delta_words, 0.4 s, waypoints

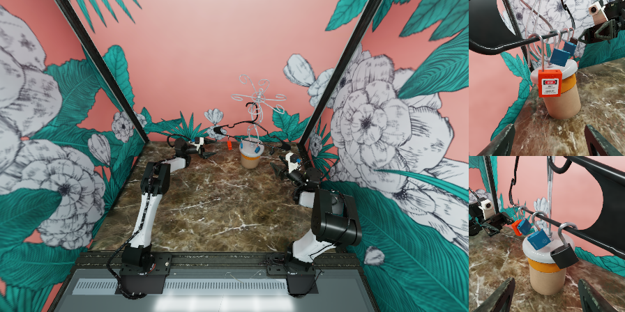R 218 599 465, -62 -2 78, 78 0 62, 62. L -116 654 607, 100 -7 6, 8 30 -95, 72. Camera 799, 1 77 64, 100 -1 0

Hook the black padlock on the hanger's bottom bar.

R left 6 down 4 near 25 tipnear 2 ccw 1 tipright 1 open 1 L left 7 up 7 near 22 tipaway 1 cw 2 tipleft 5 open 1
